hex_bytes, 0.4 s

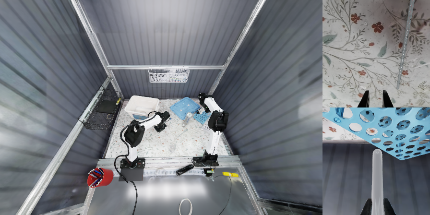R 507 745 562, 69 73 2, -3 0 100, 15. L -11 827 383, -1 100 0, 79 1 62, 16. Camera 902, 0 77 63, 100 0 0

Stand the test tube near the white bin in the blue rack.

8137EF833800800800E7782F96C8307BB7EF81ED29
